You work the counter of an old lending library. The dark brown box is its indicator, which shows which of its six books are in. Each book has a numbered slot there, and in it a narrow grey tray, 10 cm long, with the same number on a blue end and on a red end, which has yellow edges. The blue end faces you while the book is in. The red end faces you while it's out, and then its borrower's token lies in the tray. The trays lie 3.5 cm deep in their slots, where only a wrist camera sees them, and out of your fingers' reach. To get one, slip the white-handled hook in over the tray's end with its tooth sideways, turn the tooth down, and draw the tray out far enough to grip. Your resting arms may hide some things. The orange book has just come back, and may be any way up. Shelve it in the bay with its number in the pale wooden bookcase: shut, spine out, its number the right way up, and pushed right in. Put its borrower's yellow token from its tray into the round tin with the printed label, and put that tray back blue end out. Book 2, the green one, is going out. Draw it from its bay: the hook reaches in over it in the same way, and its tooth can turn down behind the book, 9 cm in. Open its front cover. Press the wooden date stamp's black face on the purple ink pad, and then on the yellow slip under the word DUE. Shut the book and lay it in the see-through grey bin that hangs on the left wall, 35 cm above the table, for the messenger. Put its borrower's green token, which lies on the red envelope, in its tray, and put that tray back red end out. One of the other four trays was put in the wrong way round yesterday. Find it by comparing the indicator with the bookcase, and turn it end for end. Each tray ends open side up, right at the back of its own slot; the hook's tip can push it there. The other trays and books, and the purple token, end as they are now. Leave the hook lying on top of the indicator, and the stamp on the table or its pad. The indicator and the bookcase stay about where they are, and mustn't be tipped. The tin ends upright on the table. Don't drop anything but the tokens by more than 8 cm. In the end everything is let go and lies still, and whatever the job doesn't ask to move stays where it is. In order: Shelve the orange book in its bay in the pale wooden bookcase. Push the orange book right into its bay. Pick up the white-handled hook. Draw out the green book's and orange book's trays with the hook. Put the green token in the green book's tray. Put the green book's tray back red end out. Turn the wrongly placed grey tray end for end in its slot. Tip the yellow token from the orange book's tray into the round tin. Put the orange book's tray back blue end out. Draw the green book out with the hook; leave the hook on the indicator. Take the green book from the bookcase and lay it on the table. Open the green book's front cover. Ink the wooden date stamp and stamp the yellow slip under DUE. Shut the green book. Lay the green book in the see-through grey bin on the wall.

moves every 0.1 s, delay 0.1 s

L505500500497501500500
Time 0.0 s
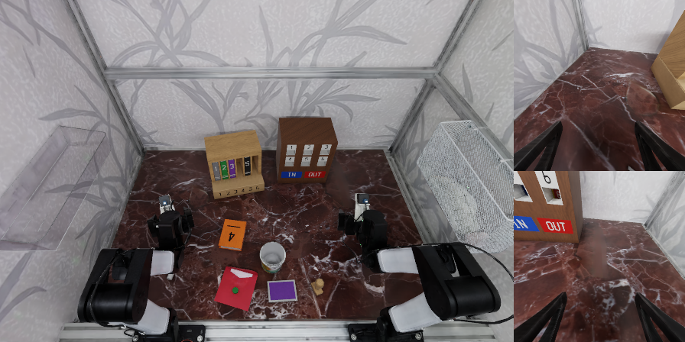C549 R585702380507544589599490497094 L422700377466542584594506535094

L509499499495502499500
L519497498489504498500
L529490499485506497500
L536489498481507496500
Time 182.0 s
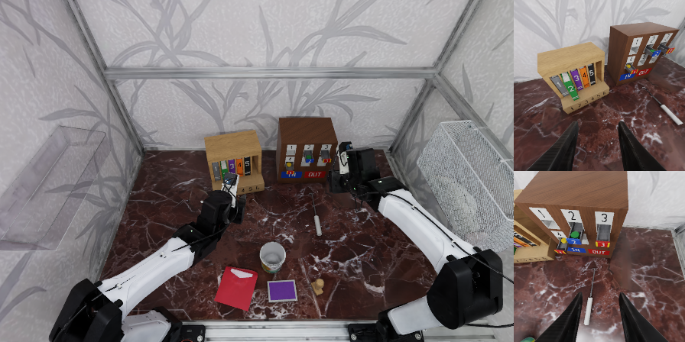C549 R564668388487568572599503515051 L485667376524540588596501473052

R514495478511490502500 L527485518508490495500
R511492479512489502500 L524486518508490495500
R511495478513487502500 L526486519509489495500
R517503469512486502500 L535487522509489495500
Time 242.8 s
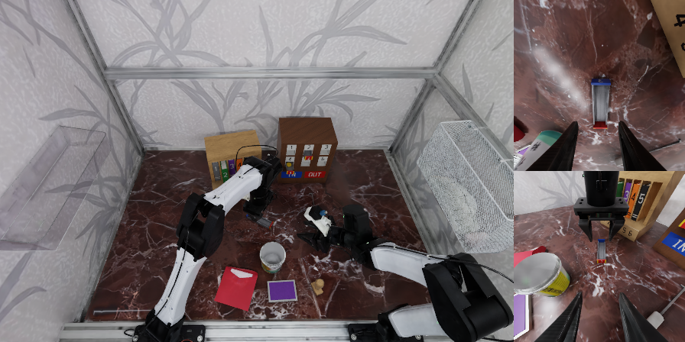C549 R535695358422546543549501587051 L499707378500600500549500587053

L504513502
L504514501
L505511502
L504511501
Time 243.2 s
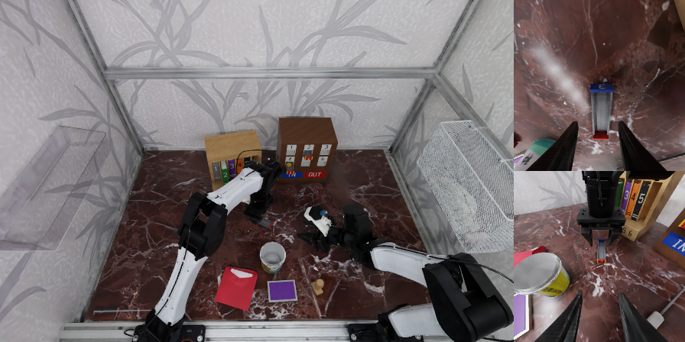C549 R535695358422546543549501587051 L500712378499600500549501587053

L504511501
L504508501
L505507501
L505507501500501498500
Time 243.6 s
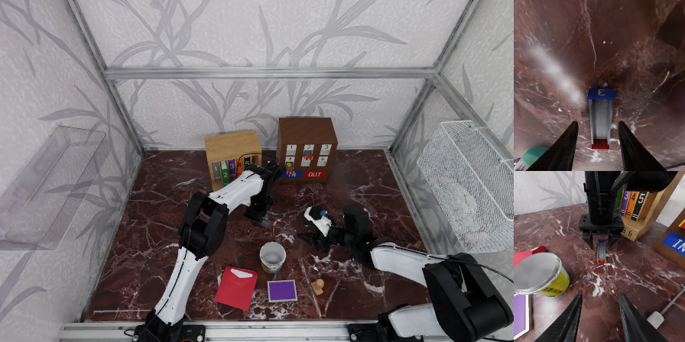C549 R535695358422546543549501587051 L500715378500600500549500587053

L504508500
L504506499
L503504499
L504501500
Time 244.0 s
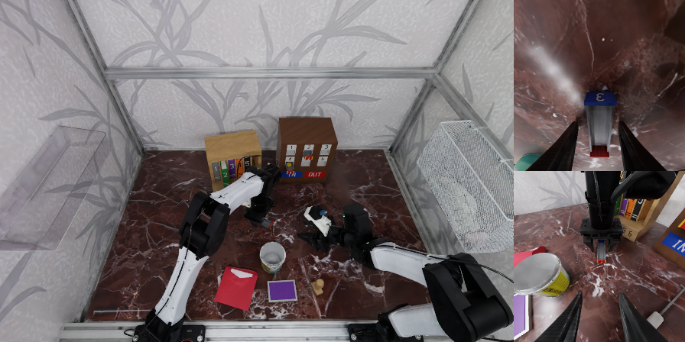C549 R535695359422546543549500587051 L500717378500600500549500587053

L504500499
L503500499
L503500499
L503500498
L503500498
L503500498
L503499498
L503499498
L503499499
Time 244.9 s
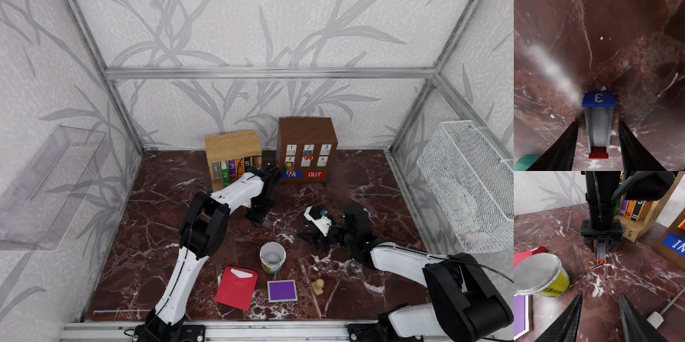C549 R535695359422546543549500587051 L500717379500600500549500587053

L502499499
L502499499
L502499499
L502499499
L502499499
L502499499
L502499499
L502499499
L502499499
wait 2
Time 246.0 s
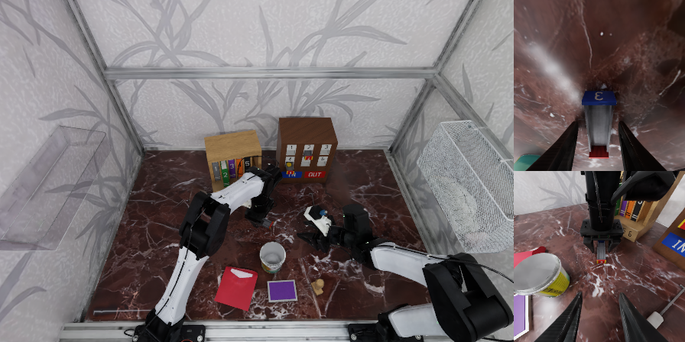C549 R535695359422546543549500587051 L501717378501600500549500587053

hold
hold
hold
L499499501500500500460
L499499501500500500460
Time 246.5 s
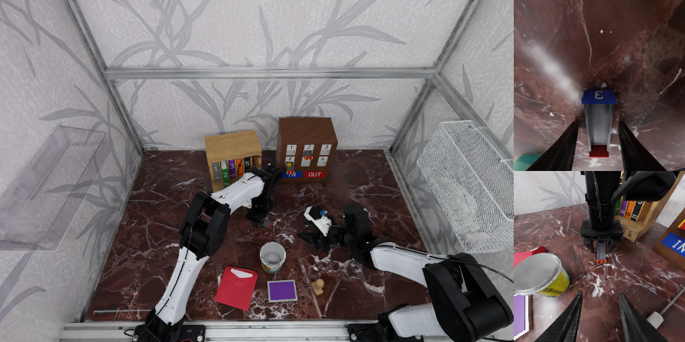C549 R535695359422546543549500587051 L501717378501600500549500587034

L500499501500500500466
L500499501500500500474
L499499501500500500474
L499499501500500500474
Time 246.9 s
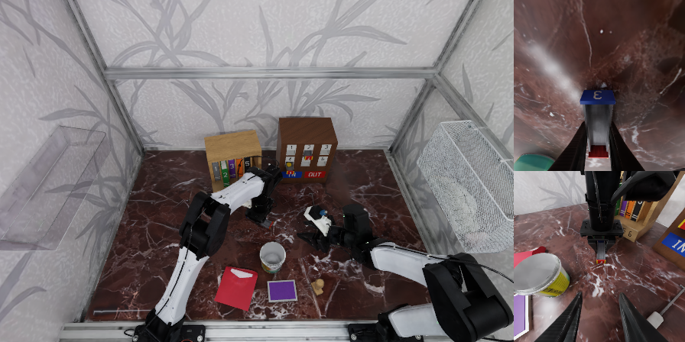C549 R535695359422546543549500587051 L501717378501600499549500587027

L499495501
L499491501
L499486501500502500490
L500480501501505500490
L499482501501512500490
L499485500500518500490
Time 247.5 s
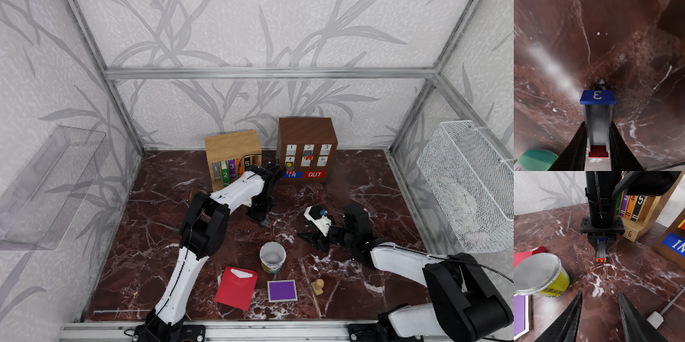C549 R535695359422546543549500587051 L501715378501600499552500585027

L499488500500523500490
L499489501501526500490
L499493500501528500490
L499494500501528500490
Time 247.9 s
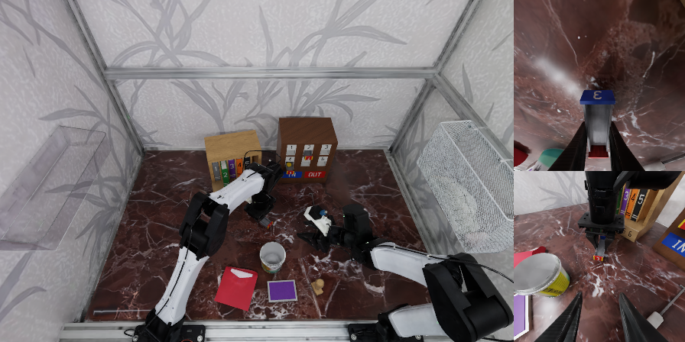C549 R535695359422546543549500587051 L501713378501600499570500571027

L499494501501529500490
L499494501501529500490
L499494501501529500490
L500494502501529500490
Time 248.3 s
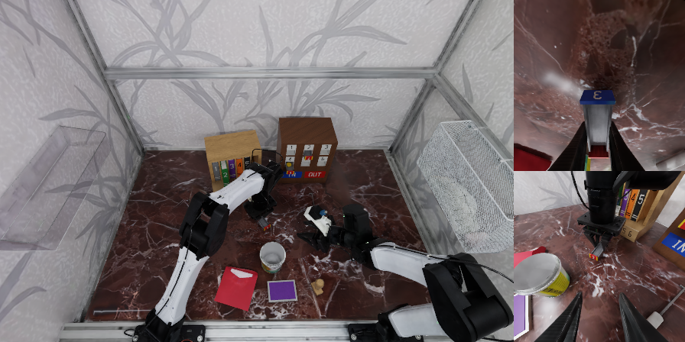C549 R535695359422546543549500587051 L501713378500600498587501549027

L500494502502529500490
L500494503502530500490
L500495503502530500490
L500495503502530500490
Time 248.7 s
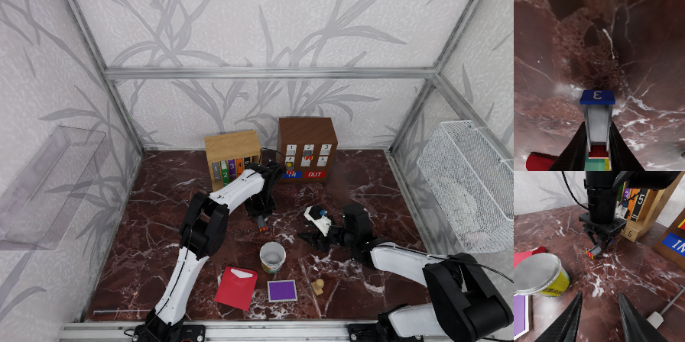C549 R535695359422546543549500587051 L501713378500600498597500524027

L500495503502530500490
L500495503502529500490
L500495503502529500490
L501495503502529500490
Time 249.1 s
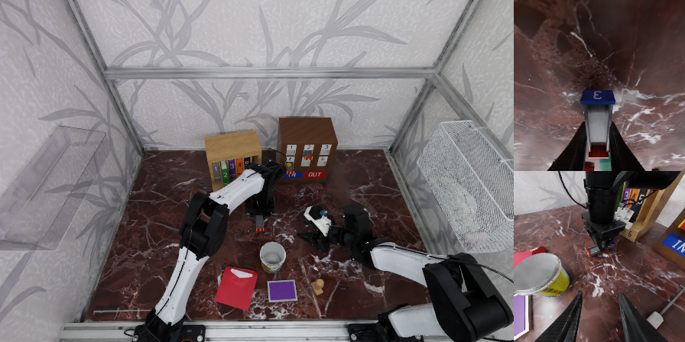C549 R535695359422546543549500587051 L501713378500600497600500499028

L501495503502530500490
L501495503502530500490
L501495504502530500490
L501495504503530500490
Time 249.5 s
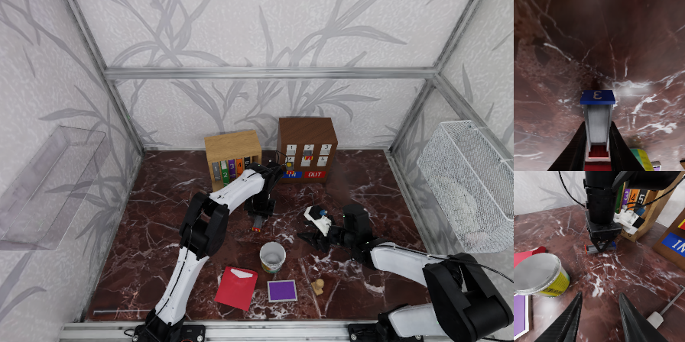C549 R535695359422546543549500587051 L501713377500600497595499468028

L501495505503530500490
L501496505503530500490
L501496505503529500490
L501496505503529500490
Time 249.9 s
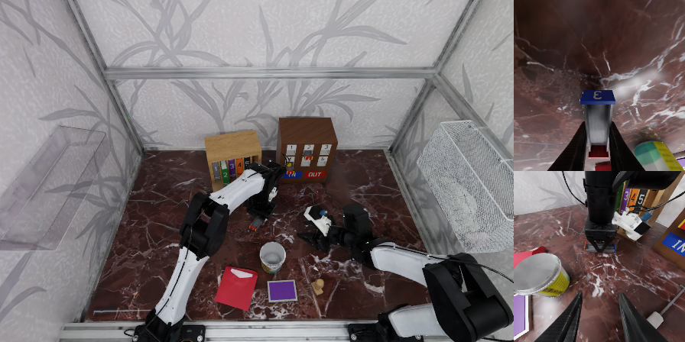C549 R535695359422546543549500587051 L501713377499600497582499443028

L501496505503529500490
L501496505503530500490
L501496505503530500490
L501495505503530500490
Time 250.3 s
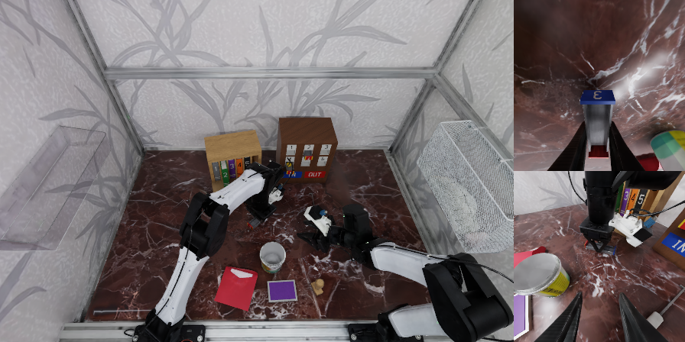C549 R535695359422546543549500587051 L501713377499600497564498423028

L501496505503530500490
L501496504503530500490
L502496504503529499490
L502495504502529499490
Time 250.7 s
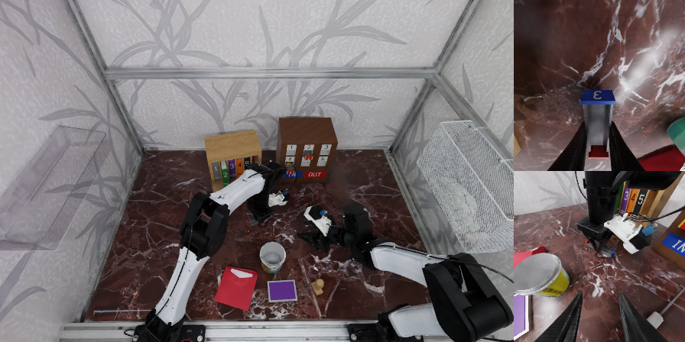C549 R535695359422546543549500587051 L501713377498600497540498408028

L502496504502529499490
L501496504503530499490
L501496504503530499490
L501496504503530499490
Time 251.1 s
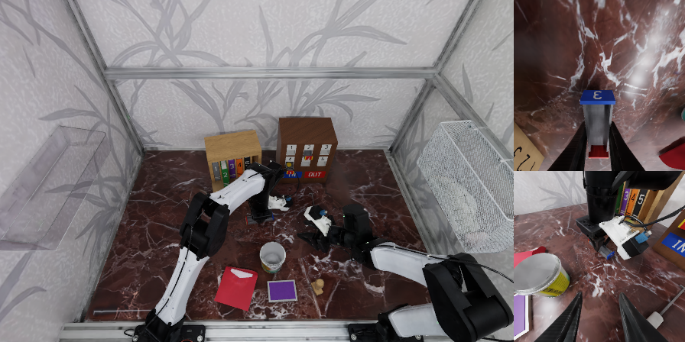C549 R535695359422546543549500587051 L501713378497600498513498401028

L502495504503530499490
L502494504503529499490
L502494504503529499490
L502494504502529499490
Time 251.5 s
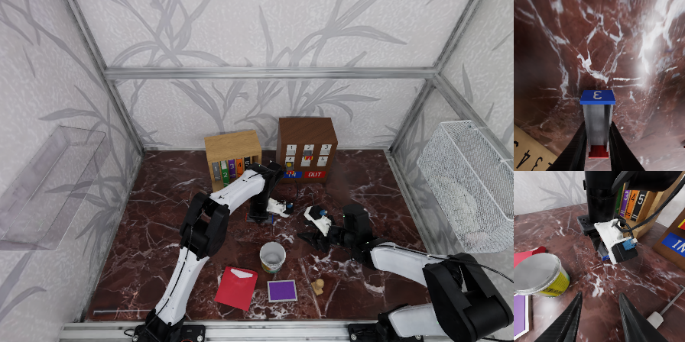C549 R535695359422546543549500587051 L501713378497600498486498401028

L502495504502529499490
L502496504503528498490
L502500504503522498490
L502503503503516498490
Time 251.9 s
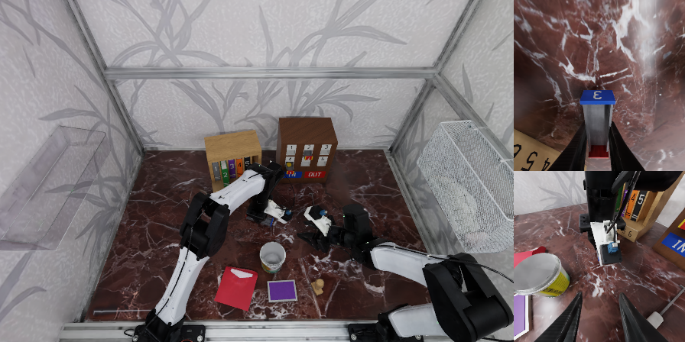C549 R535695359422546543549500587051 L501714378497600499461497408028

L502503504503512498490
L503500505503508498490
L503500505503505498490
L503502505503502498490
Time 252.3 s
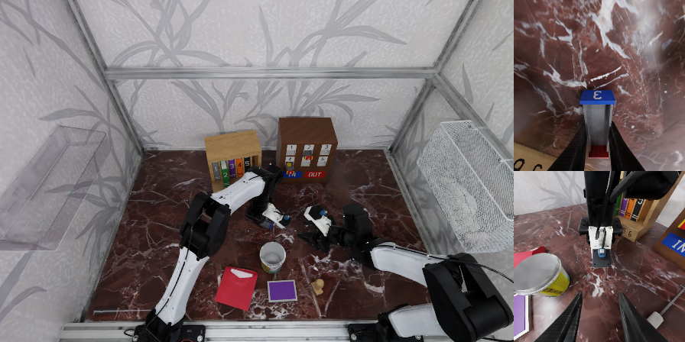C549 R535695359422546543549500587051 L501716378497600499452498412028

L502504503
L502503503
L502501503
L502499504
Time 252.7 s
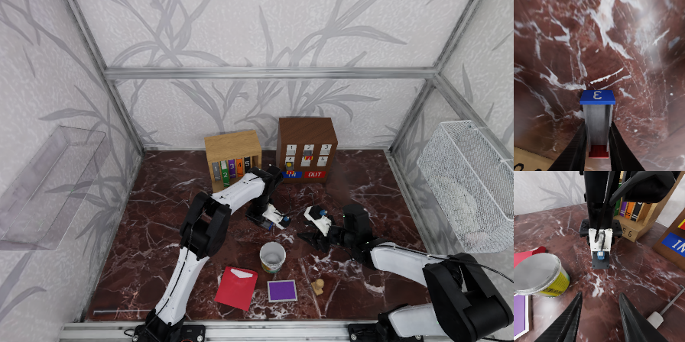C549 R535695359422546543549500587051 L501717378497600499452498412028

L502499504
L502500503
L502499503
L502499503
L502499504
L502499504
L502499503
L502499504
L502499503
L502499503
L502499503
L502499503
L502499503
L501500503502500499525
L501499503501500499525
L501499502501500499522
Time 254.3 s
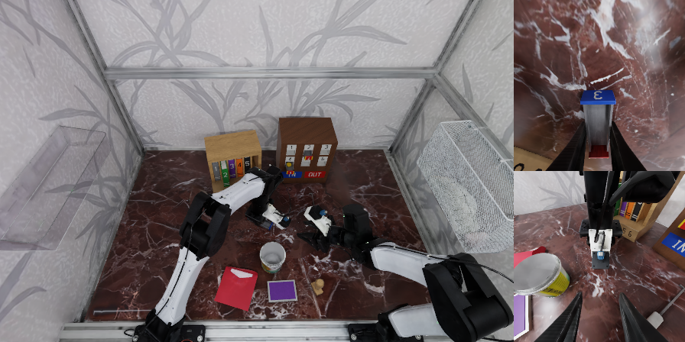C549 R535695359422546543549500587051 L501718378498600500452499413051

L500499502
L500499501
hold
R508497500 L500491501
R515494500 L500484500
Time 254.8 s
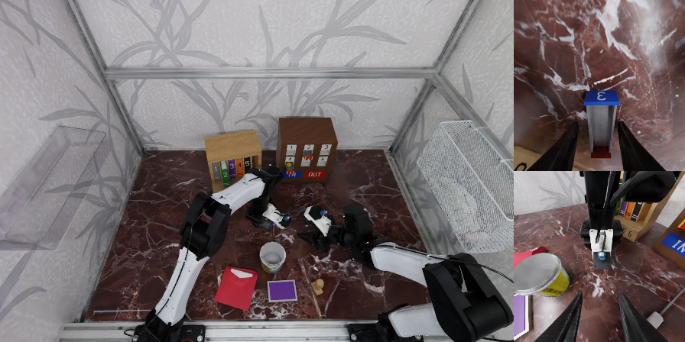C549 R535695359422546543549501587051 L501718378498600501452500413051

R527489500 L500473500
R534485498 L500462501
R534486495499497500500 L500458500
R534488492498496500500 L498463498
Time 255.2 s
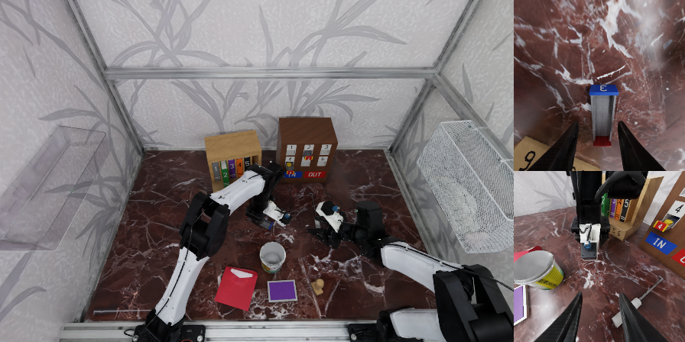C549 R545690361424545548553499585051 L502713379499600501452500412051

R532490488496494500500 L496469495
R534490487496494500500 L496472495
R521493487496494500500 L498475497
R521494486496493500500 L497478498501499498500
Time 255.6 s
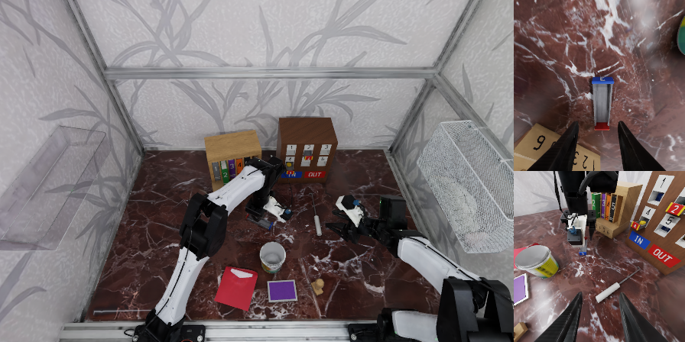C549 R559685363425545549554498584051 L501707379498600500452499412051

R524494486496493501500 L497481497502497497500
R526493489496494501500 L496482497502496496500
R512506495494494500500 L495479497504491491500
R494519497492492499500 L495474499507486486500
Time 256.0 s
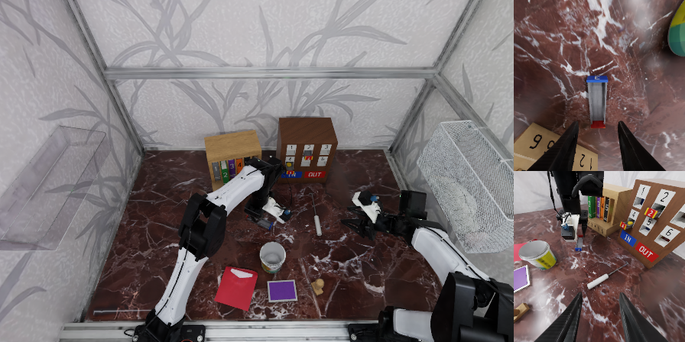C549 R570680364426546549553495585051 L500707377498600499453498412051

R476528501492492498500 L495472500508484483500
R468530506493494497500 L497471506509483482500
R465530511496496495500 L500473510509483481500
R477526509496500496500 L503479509507487485500
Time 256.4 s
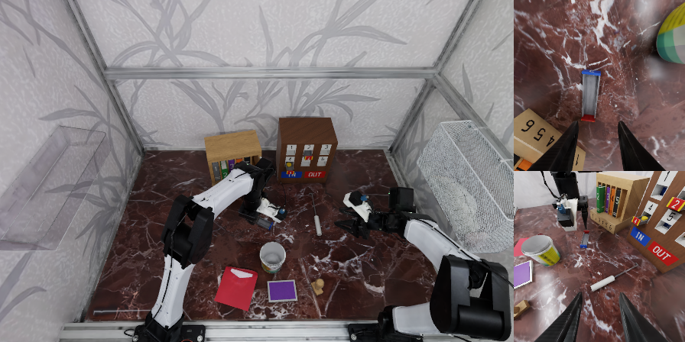C549 R560687365423550539543497590051 L497703375509600505465507406051

R477527508495503497500 L502480507507488485500
R473527508496504498500 L502479506507487485500
R466530509496503498500 L499477504507486484500
R474525507496503498500 L500475507507488486500
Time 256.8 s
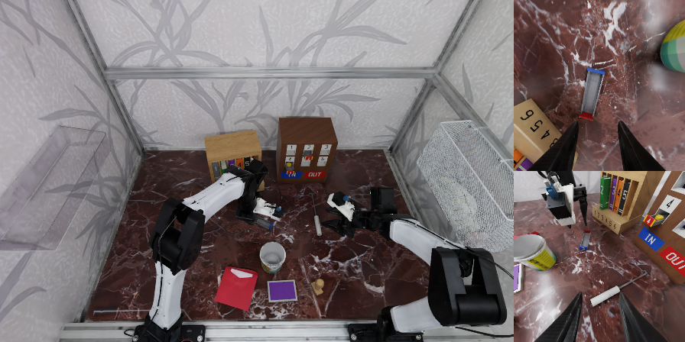C549 R550693367423553537542497591051 L495703373516598508476512404051

R475522507497505499500 L501475509508488485500
R471519505499505500500 L501476508508487485500
R463523502498505501500 L498477505507485484500
R471520501498504501500 L500477507507488486500
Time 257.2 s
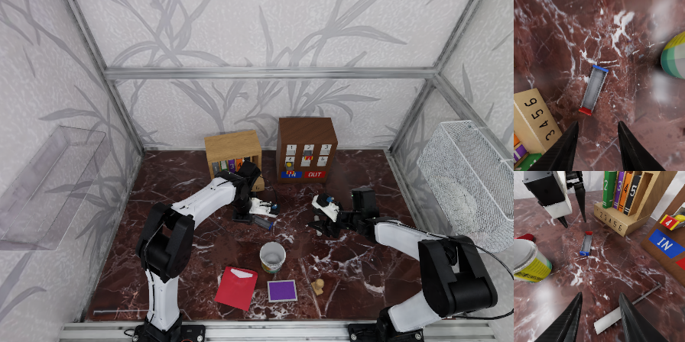C549 R540697368423553537542497591051 L493701372523596514488518402051

R473516501499506502500 L501475509507488485500
R470513500500506503500 L501475508508487484500
R463515497499506504500 L498476506508486483500
R471514496498505503500 L500476507507489486500
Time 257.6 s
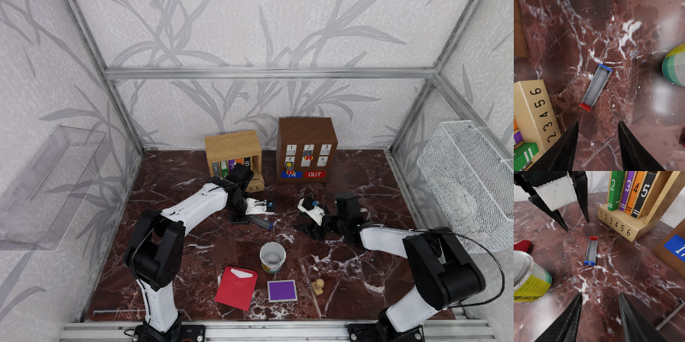C549 R529700367422551538542498591051 L491700371530593521501521402051

R474513501499507504500 L500473509509487484500
R471512504500507505500 L499472509509484481500
R477513504500506504500 L497475506508486484500
R479513505499505503500 L497471509509484482500
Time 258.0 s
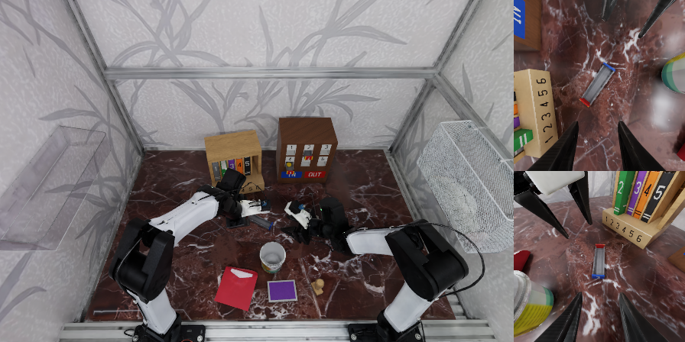C549 R520703367422548539544499590051 L489698370535590527513524404051

R485508512501506503500 L498469511511482480500
R489506513501506503500 L494470508511480477500
R492505511501505502500 L494467508512478476500
R495502506501503501500 L495464511513478475500
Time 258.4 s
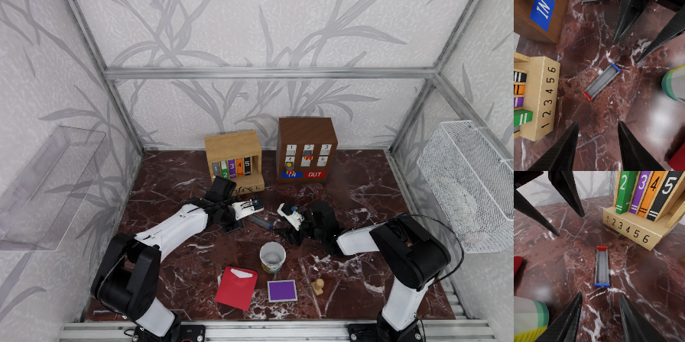C549 R516706368422547541547501588051 L486696369541583538532526409052

R497502504 L495463512513478475500
R498503503 L493463512514477476500
R498504502 L492463512514477476500
R498504501 L491463512514476476500
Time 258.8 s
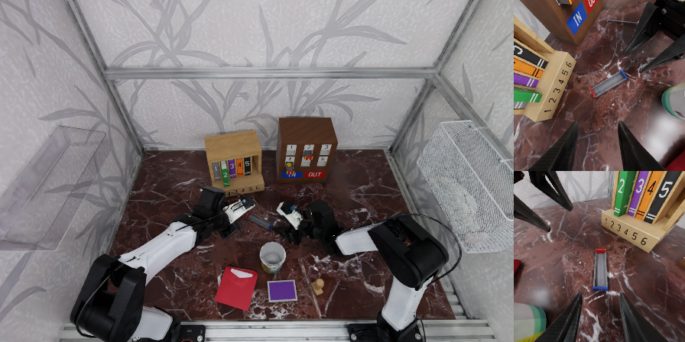C549 R515705369422545542548500588051 L483692367545571554557524421052

R498504501 L489462513514476476500
R498504501 L488461513515476476500
R498504501 L488461512515476476500
R498505501 L492464512513482482500
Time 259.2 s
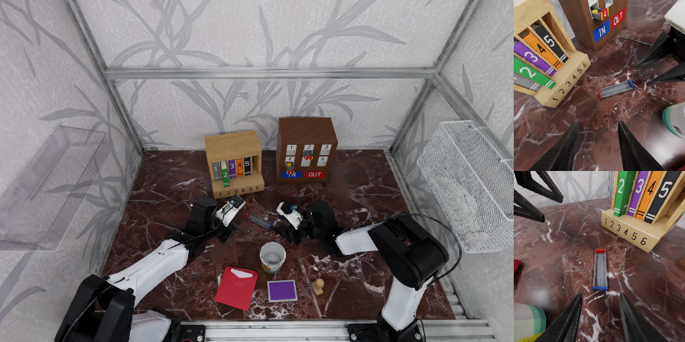C549 R515705369422545543548500588051 L479689366544559568576517437052

R499504501 L492464512513483483500
R499503501 L493465510512484483500
R500502501 L492468507512484484500
L494470507510488487500
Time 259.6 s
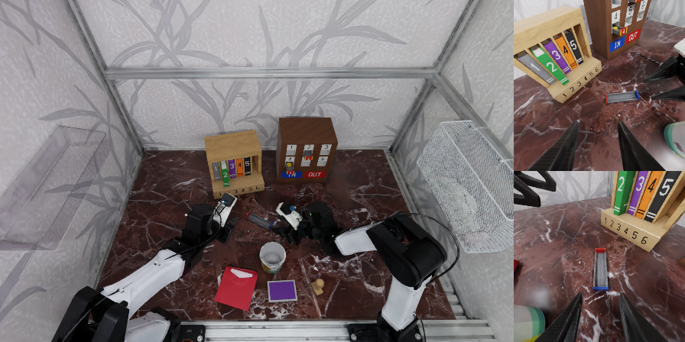C549 R515706370422546543548500588051 L476686367539551577586511449052

L494470508511488487500
R499502501 L494471507511488487500
R500502501 L493472505511487486500
L494471505510489487500
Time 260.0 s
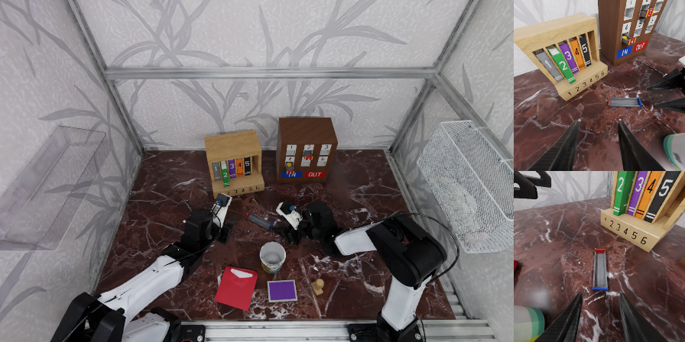C549 R515706370422546543549500587051 L475685366535546582591506458052

L494470507510490488500
L496473507509493491500
L498476506509495493500
L499478505508496494500
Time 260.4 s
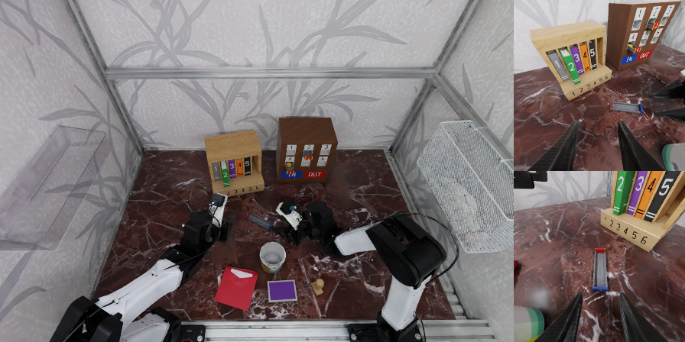C549 R515706370422546543549500587051 L474683367532542585593502464052

L499478505508497495500
L499478505507498495500
L499478505507498495500
L499478505507498495500
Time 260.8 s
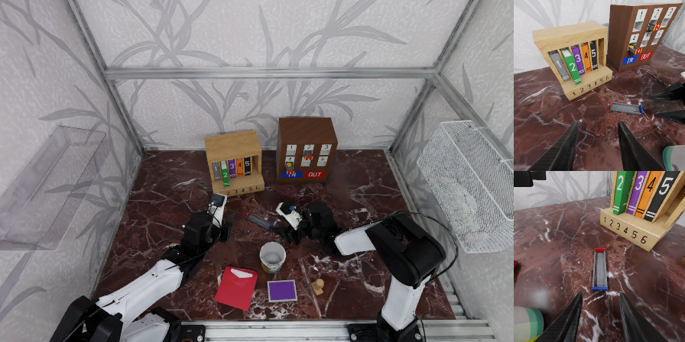C549 R515706370422546543549500587051 L474682367531542585594501465052

L500478504507498495500
L499478505507498495500
L499479505507498495500
L500479505507498495500
L500479505507498495500
L499479505507498495500
L499479505507498495500
L499479505507498495500
L499479505507498496500
L499479505507498496500
L499479505507498496500
L499479505507498496500
L499479505507498496500
L500480504507498496500
L500484504506499496500
